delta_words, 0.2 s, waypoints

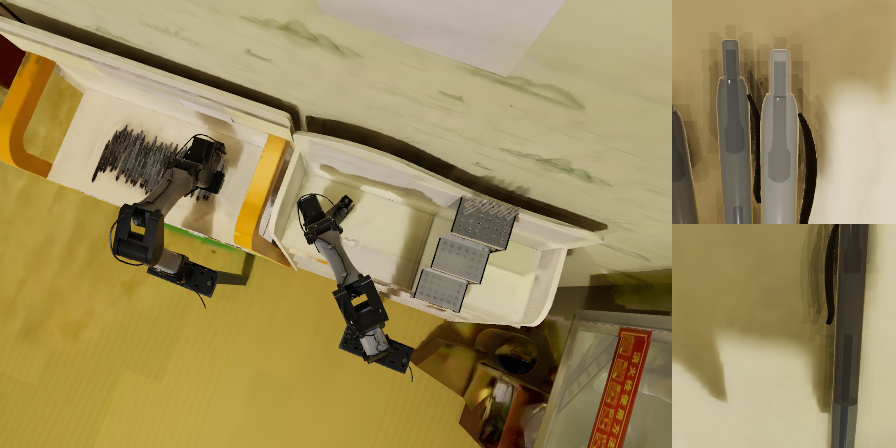R -33 1486 199, 5 97 22, 76 11 -64, 44. L -375 1491 336, 7 99 11, 94 -3 -35, 10. Camera 1508, 0 99 14, 100 0 0

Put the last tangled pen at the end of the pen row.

R right 15 down 20 near 17 tipnear 5 tipright 3 open 1 L left 3 down 9 near 3 ccw 1 tipleft 1 close 7
